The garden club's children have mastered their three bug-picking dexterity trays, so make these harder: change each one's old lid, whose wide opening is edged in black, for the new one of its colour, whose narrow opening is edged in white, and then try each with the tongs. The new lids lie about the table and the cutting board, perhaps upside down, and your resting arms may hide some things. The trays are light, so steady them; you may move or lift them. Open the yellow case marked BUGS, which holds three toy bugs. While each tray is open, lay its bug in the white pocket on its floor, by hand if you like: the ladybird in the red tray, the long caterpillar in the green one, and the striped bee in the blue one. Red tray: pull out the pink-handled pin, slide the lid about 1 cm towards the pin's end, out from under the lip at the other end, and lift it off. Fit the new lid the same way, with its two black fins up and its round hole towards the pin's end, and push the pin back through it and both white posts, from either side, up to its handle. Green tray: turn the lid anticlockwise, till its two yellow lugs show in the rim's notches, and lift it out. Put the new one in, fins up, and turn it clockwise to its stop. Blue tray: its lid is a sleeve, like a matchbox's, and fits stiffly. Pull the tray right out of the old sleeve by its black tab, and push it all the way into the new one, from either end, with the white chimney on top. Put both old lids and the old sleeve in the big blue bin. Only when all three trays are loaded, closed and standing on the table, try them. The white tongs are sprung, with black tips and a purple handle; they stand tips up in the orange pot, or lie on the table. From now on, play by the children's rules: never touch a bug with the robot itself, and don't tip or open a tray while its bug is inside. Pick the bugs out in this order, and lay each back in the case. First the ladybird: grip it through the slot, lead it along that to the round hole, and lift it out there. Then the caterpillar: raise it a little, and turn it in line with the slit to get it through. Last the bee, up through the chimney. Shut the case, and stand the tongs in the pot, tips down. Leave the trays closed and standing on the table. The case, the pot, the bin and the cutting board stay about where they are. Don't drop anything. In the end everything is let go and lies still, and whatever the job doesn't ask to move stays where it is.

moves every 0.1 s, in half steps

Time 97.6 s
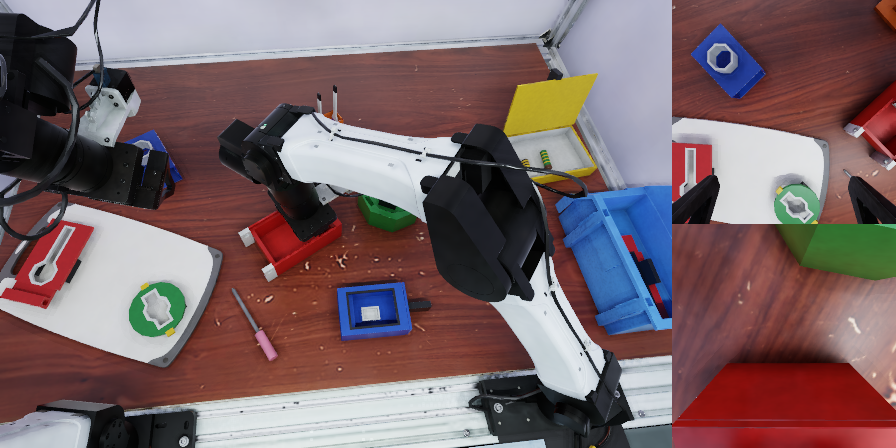C564 R490653324514598511557501418026 L433612318504592538599502484094

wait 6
R498488496502500500500 L486498499500498502500
R495476493504498502500 L472496497497498506500
R496462496505498507500 L435508492489496513500
R498450498507498509500 L405520485482498520500
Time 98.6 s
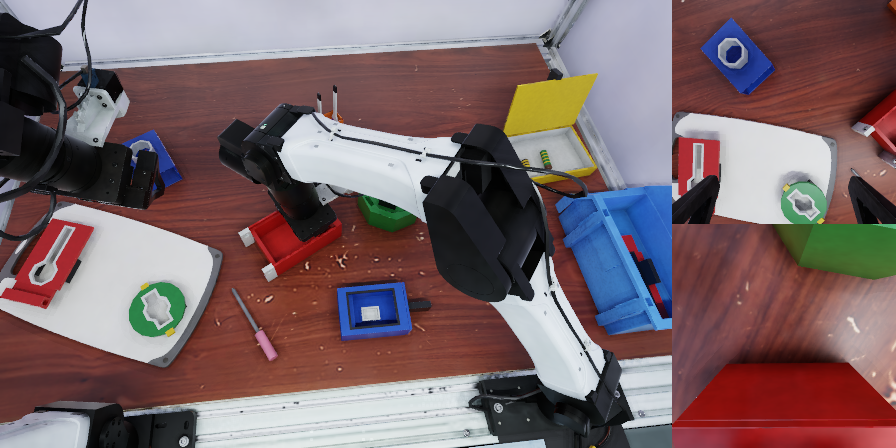C564 R490652324514598511557501418025 L428612318501593536599504487094

R498422498511498513500 L378534472473498526495
R498394498514498519500 L367544461467502527495
R500406498512498517500 L367550445463506525495
R502432496509498511500 L372554433460508522500
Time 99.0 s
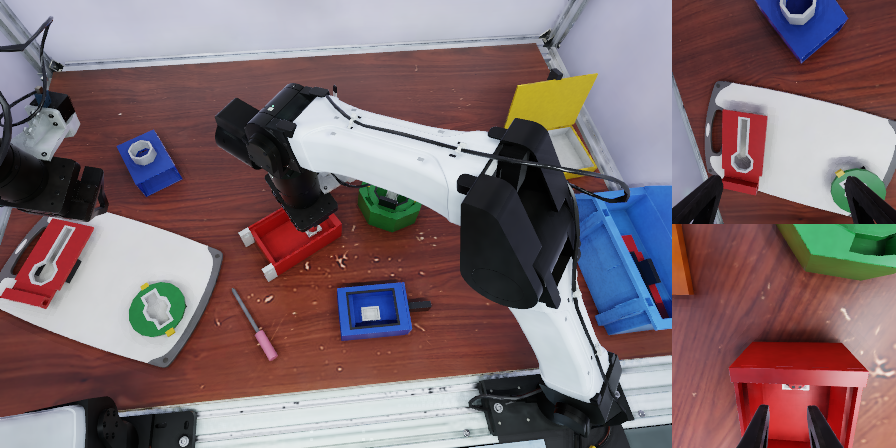C564 R489642325506598516556510418025 L406618313489597523599513491089

R505468492 L381560418458510518500
R507486491 L391568407454512514500
R507486493 L407568402455512508500
R507486493 L421564406458514502500
